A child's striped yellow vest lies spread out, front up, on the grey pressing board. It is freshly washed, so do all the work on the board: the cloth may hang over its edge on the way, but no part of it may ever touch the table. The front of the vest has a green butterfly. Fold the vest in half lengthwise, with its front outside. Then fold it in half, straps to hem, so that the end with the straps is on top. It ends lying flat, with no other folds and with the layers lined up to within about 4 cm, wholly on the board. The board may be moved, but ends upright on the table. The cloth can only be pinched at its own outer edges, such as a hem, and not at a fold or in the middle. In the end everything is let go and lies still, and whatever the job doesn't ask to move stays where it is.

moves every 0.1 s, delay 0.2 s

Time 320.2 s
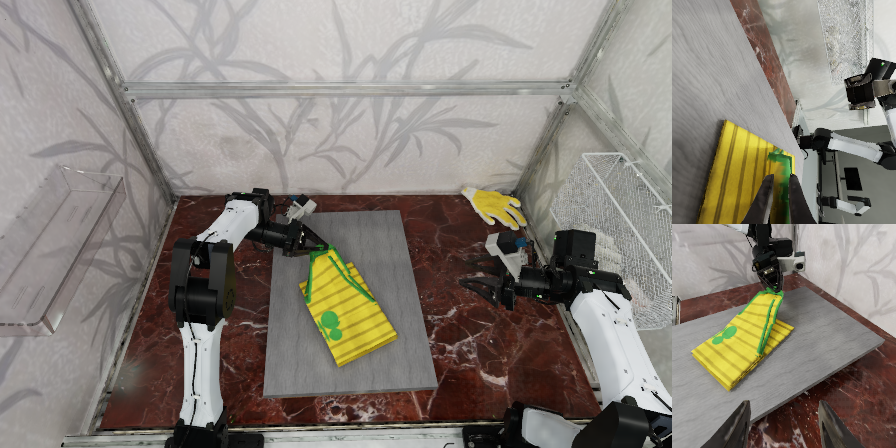C549 R565660356417535544548503588049 L495681385596524485518407467012

L494516501495499494490
L494517502495499494490
L494513501494499495490
L494509500494498495490
L495506500494498495490
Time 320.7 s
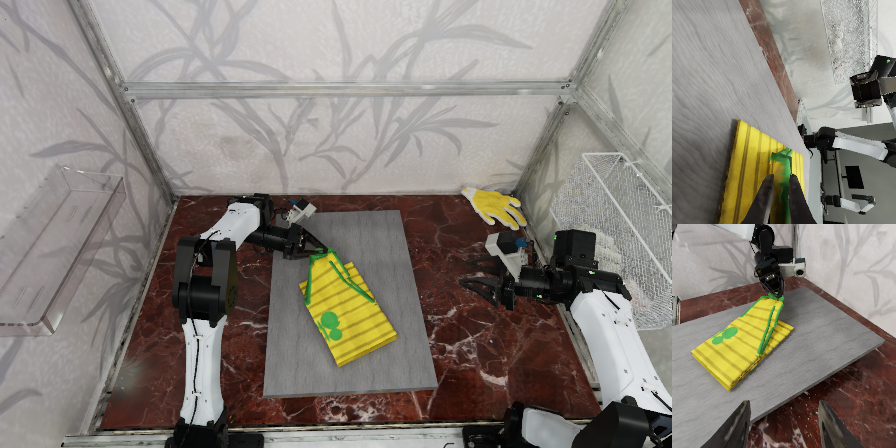C549 R565660356417535544548503588049 L495685386596524485517408465012

L495505499494498495490
L495505499493498495490
L495505499493498496490
L495506498493498496490
L497507497494499498490
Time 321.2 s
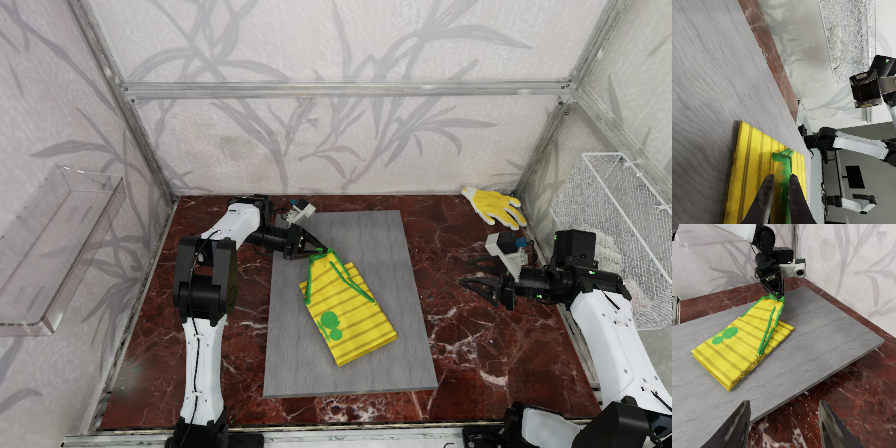C549 R565660356417535544548503588049 L494684386596522485516408465012

L499506497496500499490
L501502498
hold
hold
hold
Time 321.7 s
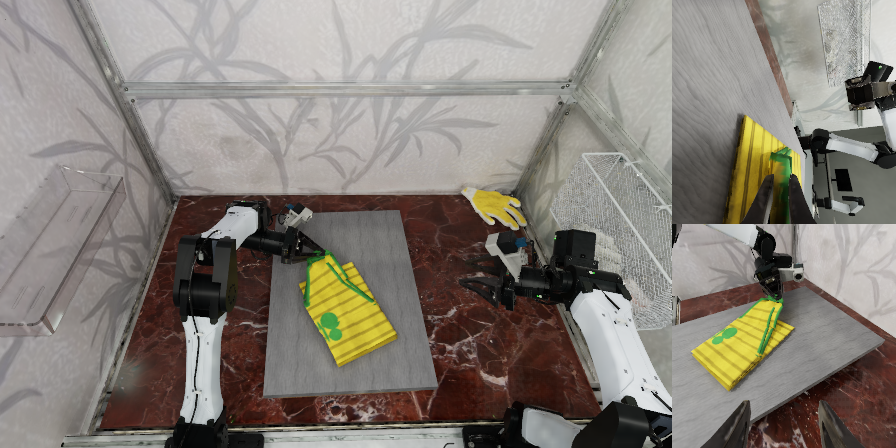C549 R565660356417535544548503588049 L493687385597518485514405471012

hold
L500499501501500500519
L500499501501500500519
L499499502501500500516
L499499504
L493496511506500504500
